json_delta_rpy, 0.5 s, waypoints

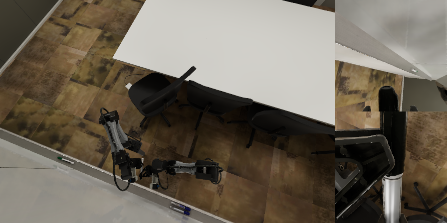R 110 -129 135, -10 46 -88, 27 -84 -47, 13. L 170 -95 135, 62 -67 -40, 11 -43 89, 37. Camera 92 55 1305, -33 -12 -94, -34 94 0

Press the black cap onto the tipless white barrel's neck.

{"right": {"position": {"x": 19.5, "y": -38.9, "z": -4.8}, "rotation": {"roll": -2.5, "pitch": 1.1, "yaw": -9.5}, "grip": 0.00}, "left": {"position": {"x": -21.3, "y": 62.0, "z": 24.1}, "rotation": {"roll": 0.2, "pitch": 0.1, "yaw": -0.5}, "grip": 0.41}}
